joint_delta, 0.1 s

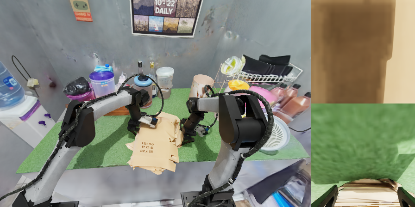R joints 0 105 64 -50 -14 96, 305 -273 24, -3 24 -97, -99 11 6, 92. L joints -40 145 131 -76 11 70, 354 -31 41, -11 -15 -98, -94 35 5, 88. Camera -83 -65 637, 73 -8 -67, -8 -100 4

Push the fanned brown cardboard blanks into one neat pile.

R519500512536464484501 L478517521527533494501
